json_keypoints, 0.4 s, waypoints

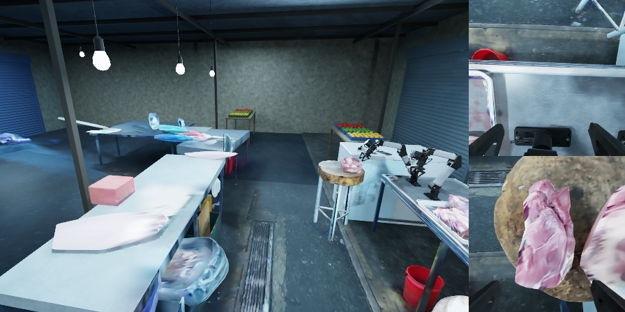R 545 -230 231, 59 -2 -81, -4 -100 0, 91. L 202 178 231, 25 1 -97, 4 -100 0, 91. Camera 1486 2550 1082, 17 -94 -30, -98 -18 0
{"right": {"points": [474.0, -227.2, 328.4, 547.0, -174.6, 231.5, 542.2, -285.8, 231.3]}, "left": {"points": [171.4, 177.2, 346.9, 203.8, 122.7, 230.8, 199.3, 233.6, 230.6]}}

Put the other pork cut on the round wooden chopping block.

{"done": true}
